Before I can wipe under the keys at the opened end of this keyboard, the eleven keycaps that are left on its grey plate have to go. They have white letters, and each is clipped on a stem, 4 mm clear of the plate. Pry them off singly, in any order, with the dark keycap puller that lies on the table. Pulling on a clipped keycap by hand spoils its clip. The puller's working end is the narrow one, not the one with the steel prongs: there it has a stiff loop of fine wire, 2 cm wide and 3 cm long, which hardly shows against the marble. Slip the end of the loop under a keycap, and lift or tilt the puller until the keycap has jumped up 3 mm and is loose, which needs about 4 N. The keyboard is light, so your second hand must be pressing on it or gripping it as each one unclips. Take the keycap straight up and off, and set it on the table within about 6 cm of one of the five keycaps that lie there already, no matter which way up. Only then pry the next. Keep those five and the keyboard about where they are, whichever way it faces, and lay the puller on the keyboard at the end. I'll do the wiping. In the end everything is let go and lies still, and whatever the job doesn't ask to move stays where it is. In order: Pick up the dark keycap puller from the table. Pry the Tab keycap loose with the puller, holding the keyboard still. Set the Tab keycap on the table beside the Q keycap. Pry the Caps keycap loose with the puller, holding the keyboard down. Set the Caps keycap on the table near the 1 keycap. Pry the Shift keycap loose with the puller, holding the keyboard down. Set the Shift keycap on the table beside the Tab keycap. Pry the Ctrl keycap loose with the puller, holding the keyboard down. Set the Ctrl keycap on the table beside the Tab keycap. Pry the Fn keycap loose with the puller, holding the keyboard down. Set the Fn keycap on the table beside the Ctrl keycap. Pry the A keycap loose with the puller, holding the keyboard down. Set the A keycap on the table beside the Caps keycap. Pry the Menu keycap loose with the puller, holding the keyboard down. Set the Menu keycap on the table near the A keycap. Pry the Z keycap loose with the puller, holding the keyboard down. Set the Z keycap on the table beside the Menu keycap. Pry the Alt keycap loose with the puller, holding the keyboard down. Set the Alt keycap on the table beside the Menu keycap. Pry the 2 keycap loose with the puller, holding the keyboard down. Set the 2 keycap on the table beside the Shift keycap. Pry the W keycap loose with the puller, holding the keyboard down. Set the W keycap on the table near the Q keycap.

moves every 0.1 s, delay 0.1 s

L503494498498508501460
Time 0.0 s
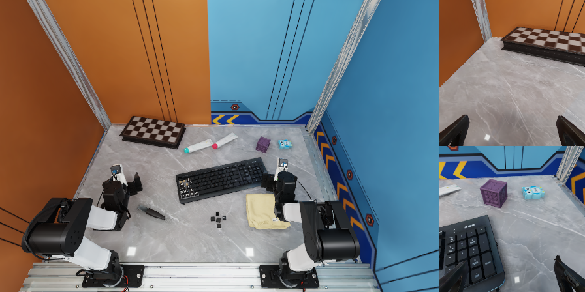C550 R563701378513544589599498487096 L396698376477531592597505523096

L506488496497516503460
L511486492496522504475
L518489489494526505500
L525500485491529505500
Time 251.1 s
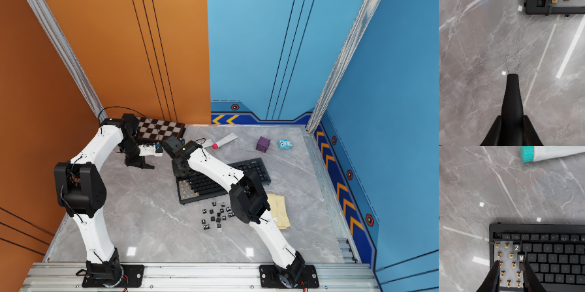C550 R463694378486591538597504525026 L418691382511599504524502403023

R529491500498500497500
R538499499497499496500
R543506497497499495500
R543513500497499496500
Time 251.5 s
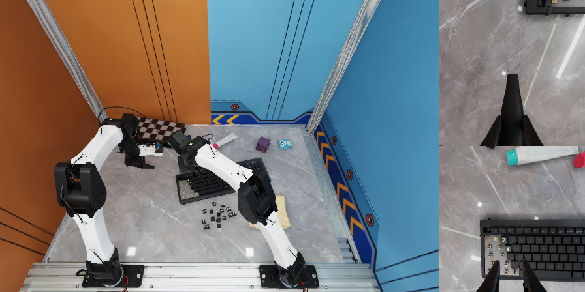C550 R473690377490592537597501523026 L418691382511599504524502403023

R538518501498498497500
R533521500498498498500
R532526501498497498500
R531528501499497499500
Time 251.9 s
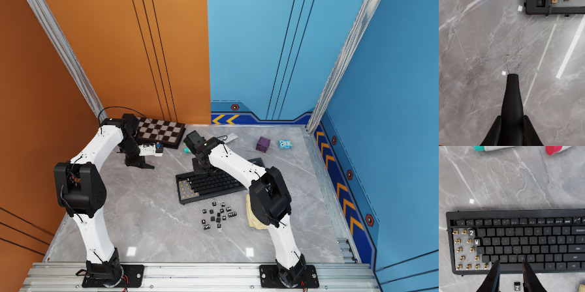C550 R487694377494593536597497522026 L418691382511599504524502403023

R528527501
R523531502 L514500495502495501490
R517535503500497501500 L528500489505490502490
R508528502500497502500 L526499489505490502490
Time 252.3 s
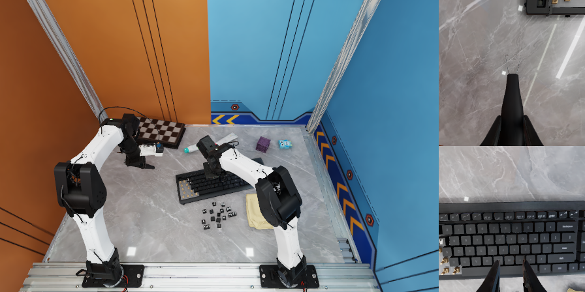C550 R497702377496594535597495522026 L420693381509599504525502403023

R502523502499497502500 L530496490507486502490
R497517502500498502500 L530494493510482502490
R497517501 L523498493508482502490
R500521498 L529500491508481502490
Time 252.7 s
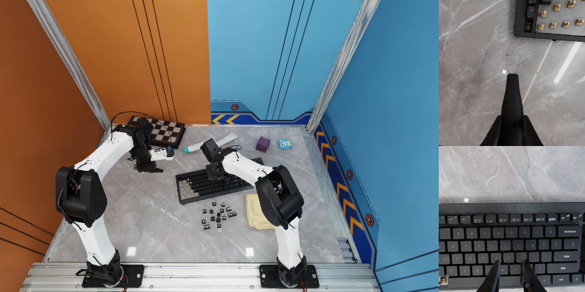C550 R497705378495593537597496523026 L431692376506599510533507406023

R501522496497498500500 L531500492510479502490
R501522496496498500500 L525501492509480502490
R501523495496498500500 L524503492509481502490
R501523496496499500500 L520503495509482502490
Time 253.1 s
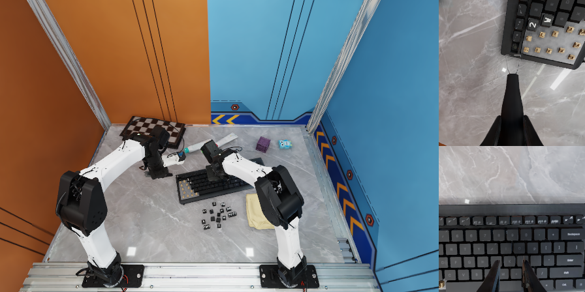C550 R497706379494592538597497523026 L442693371502599515544513411023

R502524495496499499500 L517505496508483502490
R502523495496499499500 L515504496507485501490
R502523495495499499500 L509502499506489500490
R503524494495499499500 L504504500505491500490
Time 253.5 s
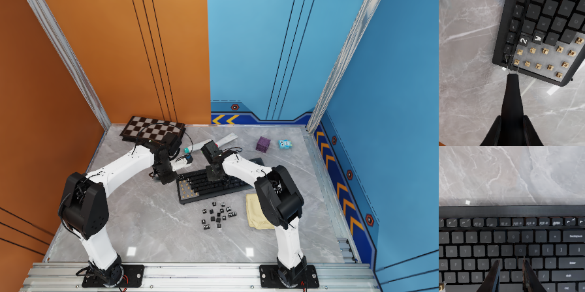C550 R497707379493592539597497523026 L448695369498598519552517417023

R503524494495499499500 L501506500504493500490
R503525494495499499500 L501507500504495500490
R503525494495499498500 L502507500504496500490
R502525494495499498500 L503506500504497500490
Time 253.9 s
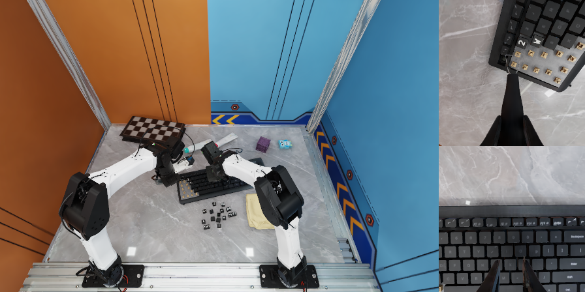C550 R497707379493592539597497523026 L449698368497598520555518418023

R503526494495499498500 L503506500504497499490
R503527494494499498500 L502506500503497499490
R503527493494499498500 L501504500503497499490
R503526493494499498500 L501501501503497499490
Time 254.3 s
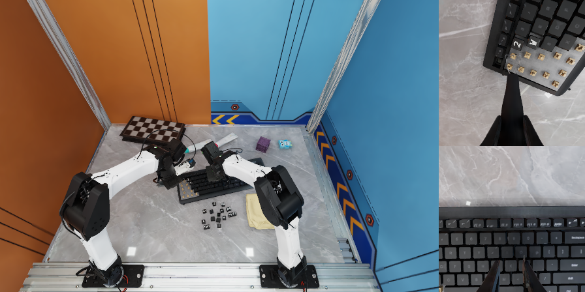C550 R496708379493592539597498523026 L449700367497598520555518419023

R503526493494499498500 L501500501503497500490
R503526493494499498500 L500499501503497500490
R503526493494499498500 L499499501503497500490
R503523493495499498500 L499499501503497500490
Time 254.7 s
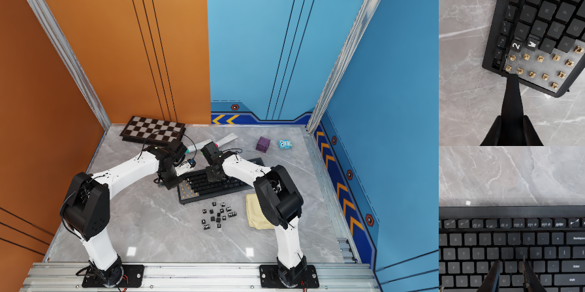C550 R497710379493592538597497524026 L450701367497598521556519419023

R503514496496499499500 L499499501503498500490
R501506498 L500497502
R502506498 L500498502
R502506498
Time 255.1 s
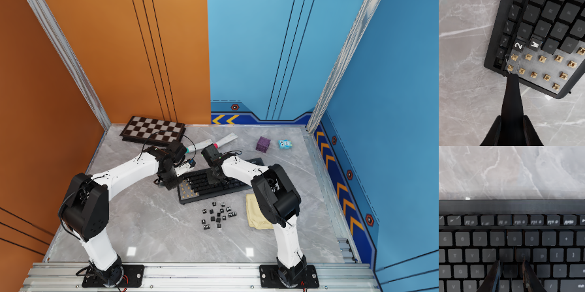C550 R497712378493593536597498524026 L450700367497597523557521421023

R502506498
R502506498
R502506498
R502506498
R502506498
R502506498
R502506498
R501506499 L500502499
R500505500 L501503499498501500490
R501506500 L501505499
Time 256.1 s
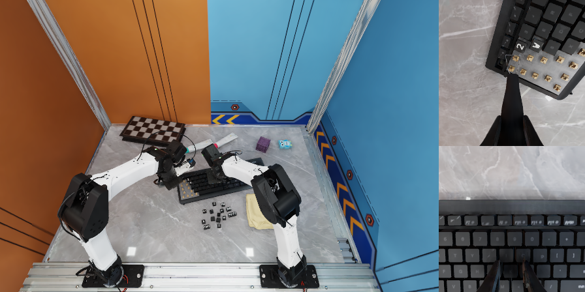C550 R497712378493593536597498525026 L449700367497597523557521421023

R500505500 L501506499498500501490
R501505499 L501508499497500501490
R501505499 L501510499497501501490
R501506499 L501510499497501501490
R501506499 L501511499497501501490
R501505499 L502511500497501501490
R501506499 L503512500497501501490
R501505499 L504512501497501501490
R501505499 L505512501497501501490
R501505499 L506512501
R501506499 L506510502499502500490
R501506499 L506508503
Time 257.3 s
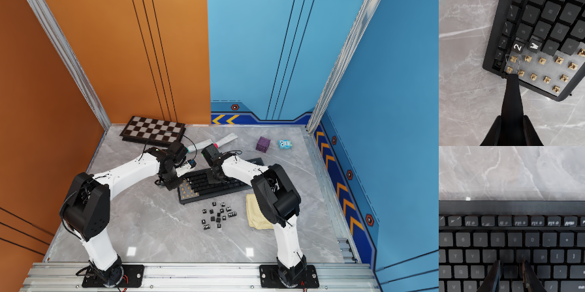C550 R497712378493593536597498525026 L450702367496597523557521420023

R501505499 L506508503
R501505499 L506508503
R501506499 L506508503
R501505499 L506508503
R501505499 L506508503
R501506499 L505507503
R501505499 L504505503
R501506499 L503501502
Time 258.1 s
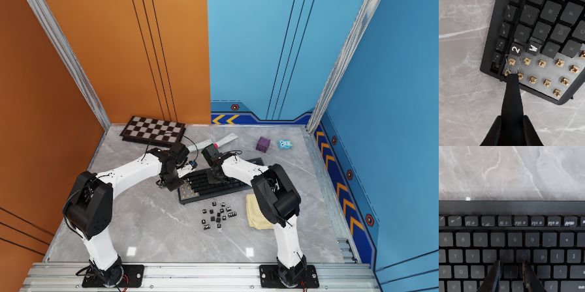C550 R497712378493593536597498525026 L451703368496597523556521420023

R501505499
R501506499
R501505499
R501506499
R501505499
R501506499
R501507499
R500508500 L500500500
R500508500 L499499502495500496490
R500508500 L498499505490500493490
R501508499 L498499506485500488490
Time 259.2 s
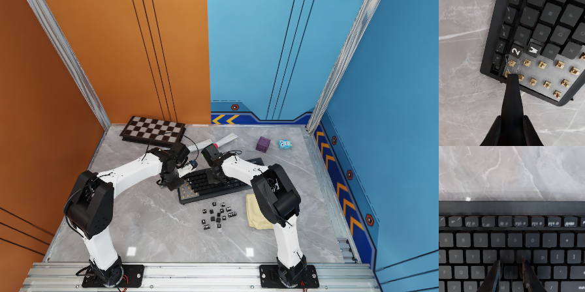C550 R496713379493593536597498525026 L451703368497598519556517419023

R502507498 L497499507482500486490
R502507498 L497500507482501485490
R502507498 L497501507482501485490
R502507497 L492500500488501490490
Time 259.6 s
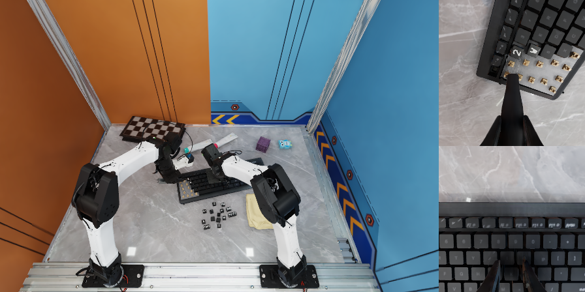C550 R496713379492593536597498525026 L450703371512599500557493418023

R502507497 L488499492494500494490
R502507497 L487496490
R502507497 L486493488
R502507497 L489482491
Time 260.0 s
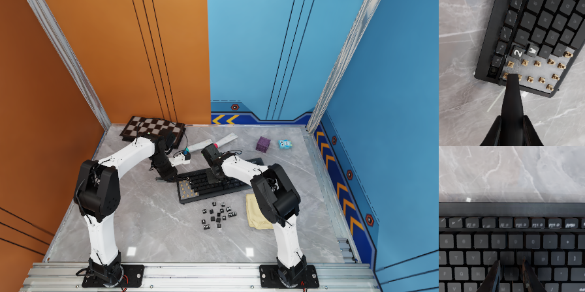C550 R496713379492593536597498525026 L449703371519598495556485419023

R502507497 L491472492
R500492499501500500500 L484467494500503503490
R499478502504500503500 L477466497502506504490
R497463504507500505500 L470470498503508505490
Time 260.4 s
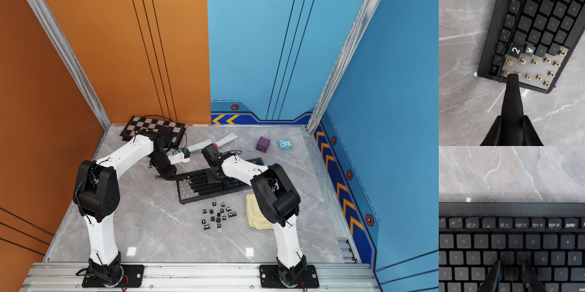C550 R496713379492593536597498525026 L448698373520598497554486417023

R497460504508500505500 L471476493501507505490
R484455503507500504500 L464478496502510506490
R472451503506500503500 L457479501504513506490
R467451504505501503500 L457480502505512506490
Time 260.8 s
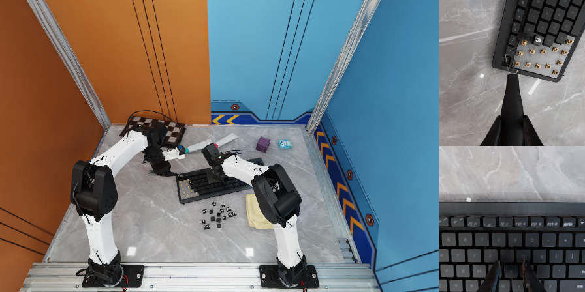C550 R495709379492593536597498525026 L441695376518598498547489412023

R458460503504501502500 L455483504505514507490
R458476497 L457486503505515507490
R463485495499503498500 L459486504505516507490
R462488494499503498500 L460489503504514506490
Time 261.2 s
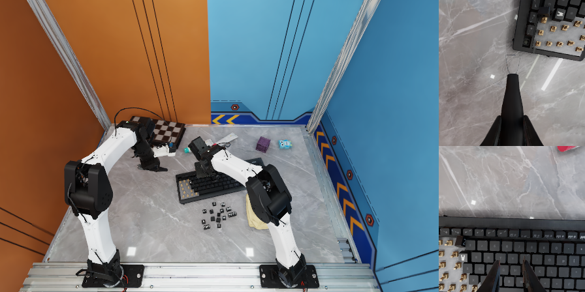C550 R481704380490593537596499528026 L429693381515599502537497407023

R465486496500504499500 L465491502503513506490
R468484497501504500500 L471494501502511506490
R475484497502504500500 L476495499501509505490
R482486497502504500500 L483497497500506504490
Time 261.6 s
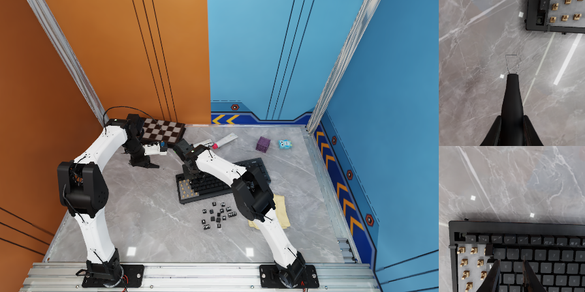C550 R470707379493594533596498527026 L421692384514599506526502404023

R487487498502504500500 L488498494498504504490
R489488500503503501500 L491498493498502504490
R489487500504503501500 L492498492497500504490
R488485500504503501500 L492498492497500503490
